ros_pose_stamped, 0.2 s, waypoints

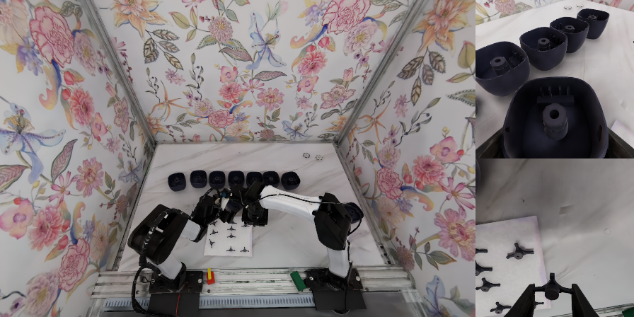R 205 -7 74, 0 -7 -100, -16 -98 7, 36. L 305 94 65, 62 -66 -42, -72 -69 3, 83. Camera -126 75 910, 64 -1 -77, -2 -100 0
right_pose: {position: {x: 0.2050, y: -0.0070, z: 0.0741}, orientation: {x: 0.996, y: -0.081, z: 0.002, w: 0.037}}
right_gripper: {position: 0.0363}
left_pose: {position: {x: 0.3049, y: 0.0942, z: 0.0650}, orientation: {x: 0.780, y: -0.324, z: 0.489, w: 0.219}}
left_gripper: {position: 0.0829}

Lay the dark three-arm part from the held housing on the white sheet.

right_pose: {position: {x: 0.1466, y: 0.0388, z: 0.0393}, orientation: {x: 0.997, y: -0.079, z: 0.016, w: -0.004}}
right_gripper: {position: 0.0263}
left_pose: {position: {x: 0.3178, y: 0.1007, z: 0.0584}, orientation: {x: 0.698, y: -0.440, z: 0.476, w: 0.304}}
left_gripper: {position: 0.0719}
